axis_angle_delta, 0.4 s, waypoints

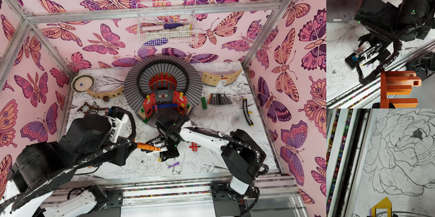R 156 11 71, -43 40 -81, 90 24 -36, 18. L 152 99 367, 29 -56 -78, -35 -82 46, 6. Camera 25 7 869, 44 -2 -90, -6 -100 -1

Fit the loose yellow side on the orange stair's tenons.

right position: 2.3 -1.9 1.4; rotation: -0.56 0.13 -0.82 31.6; gripper: 0.0
left position: 0.0 0.0 0.0; rotation: -0.08 -0.12 -0.99 0.1; gripper: 0.0
